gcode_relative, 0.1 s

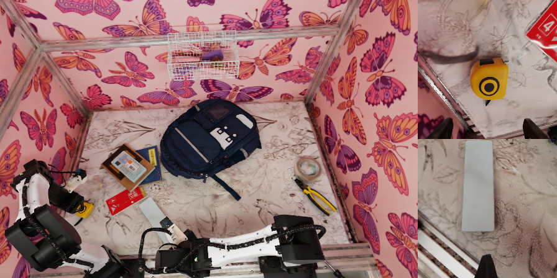R 75 76 102, 49 36 -79, 59 -81 0, 0. L 221 469 97, 0 0 -100, -41 -91 0, 69. Camera -96 -45 983, 54 -1 -84, -5 -100 -3

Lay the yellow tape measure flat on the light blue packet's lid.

T1 G91 G1 X-2.5 Y-2.8 Z1.9 A0.2 B0.0 C0.0 S0.0
T2 G91 G1 X-0.1 Y0.0 Z0.4 A0.0 B0.0 C0.0 S69.6
